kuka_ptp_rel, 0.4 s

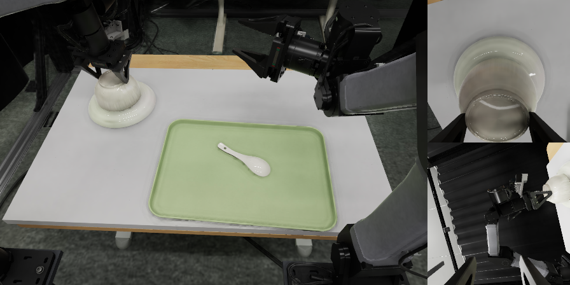R joints 5 87 40 54 -61 110, 354 -124 257, 39 92 6, -23 16 -96, 51. L joints -16 124 111 -68 0 -3, 440 190 96, 14 -3 -99, -22 -98 0, 71. Camera -142 -105 562, 63 5 -78, 5 -100 -3

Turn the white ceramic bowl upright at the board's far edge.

R: GRIP(50.7)
L: PTP_REL {A1 0.05, A2 -0.07, A3 0.04, A4 -0.09, A5 0.01, A6 0.04}
L: GRIP(29.6)
